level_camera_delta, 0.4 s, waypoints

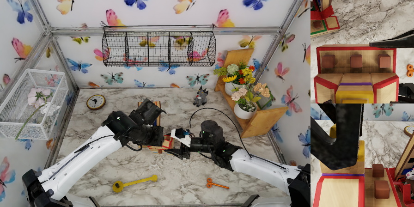R 52 678 365, -92 31 22, 19 -12 97, 63. L 4 620 353, 38 87 33, 92 -31 -23, 48. Camera 867, 0 76 65, 100 0 0

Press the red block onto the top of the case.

R499495500500499501484 L491495493499500501501
